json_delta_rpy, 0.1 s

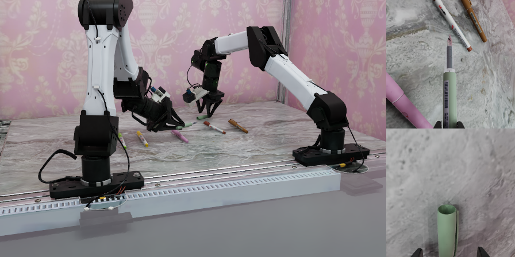R 530 -145 25, 20 8 -98, 89 41 22, 41. L 297 24 48, 13 -85 -51, -53 -49 69, 10. Camera -898 383 376, 91 -31 -26, -32 -95 0

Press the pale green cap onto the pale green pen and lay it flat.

{"left": {"position": {"x": 0.4, "y": -0.1, "z": 1.3}, "rotation": {"roll": -0.2, "pitch": -0.2, "yaw": 0.1}, "grip": 0.00}}
